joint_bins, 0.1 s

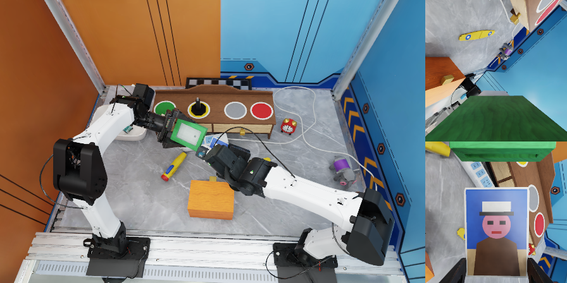R joints 59 80 63 -38 36 -24, 262 -56 198, 75 9 -66, 64 -36 68, 63. L joints -11 103 84 -55 63 -58, 338 90 210, -5 -89 -45, 65 -37 67, 85. Camera -134 -26 905, 54 4 -84, 4 -100 -2

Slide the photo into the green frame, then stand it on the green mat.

128 130 129 130 128 128 58 128 128 128 128 128 128 117
